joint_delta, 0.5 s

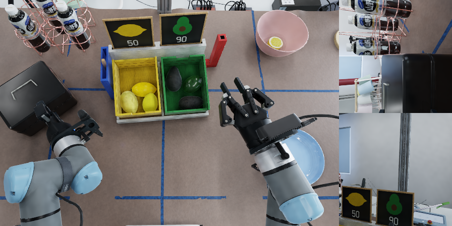R joints 14 -75 101 -2 32 19, 473 -177 292, 93 36 -5, 37 -93 0, 36. L joints -17 -112 -106 -54 -43 -45, 471 370 114, 71 61 -35, -27 -23 -94, 64. Camera 229 -12 786, 33 -2 -95, -1 -100 2

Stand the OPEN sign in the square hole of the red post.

R500500500500500500501 L509494488527500487499
